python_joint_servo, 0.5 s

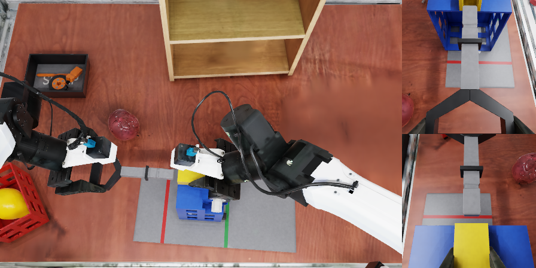R joints 46 88 59 -23 -27 -31, 219 30 149, 5 71 -70, 100 -7 -1, 30. L joints 5 86 63 -74 41 100, 232 212 150, -6 -66 -75, -100 5 3, 76. Camera 22 22 855, 37 0 -93, 0 -100 0
right.servo_j([0.796, 1.542, 1.033, -0.406, -0.473, -0.534])
right.gripper.move(0.030)
left.servo_j([0.088, 1.509, 1.091, -1.297, 0.720, 1.752])
left.gripper.move(0.076)

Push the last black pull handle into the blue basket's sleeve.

right.servo_j([0.796, 1.542, 1.033, -0.405, -0.473, -0.532])
right.gripper.move(0.000)
left.servo_j([0.067, 1.500, 1.086, -1.276, 0.724, 1.727])
left.gripper.move(0.035)
